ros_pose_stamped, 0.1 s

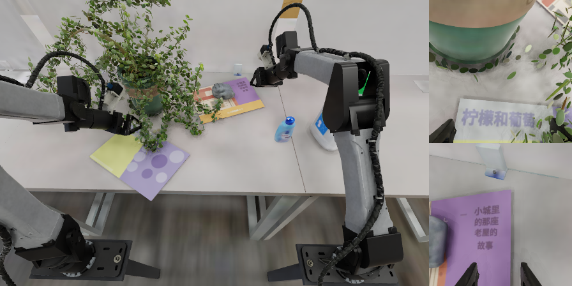R 614 -160 51, 52 40 -76, 34 -91 -24, 42. L 398 289 50, 53 -45 -72, -43 -87 23, 93. Camera -47 -2 566, 58 1 -82, 2 -100 0
right_pose: {position: {x: 0.6143, y: -0.1597, z: 0.0511}, orientation: {x: -0.929, y: -0.127, z: -0.302, w: 0.172}}
right_gripper: {position: 0.0422}
left_pose: {position: {x: 0.3975, y: 0.2886, z: 0.0500}, orientation: {x: 0.911, y: -0.170, z: 0.326, w: 0.187}}
left_gripper: {position: 0.0932}

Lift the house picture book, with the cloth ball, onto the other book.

right_pose: {position: {x: 0.6146, y: -0.1595, z: 0.0513}, orientation: {x: -0.929, y: -0.128, z: -0.302, w: 0.172}}
right_gripper: {position: 0.0420}
left_pose: {position: {x: 0.3681, y: 0.2209, z: 0.0812}, orientation: {x: 0.926, y: -0.070, z: 0.340, w: 0.148}}
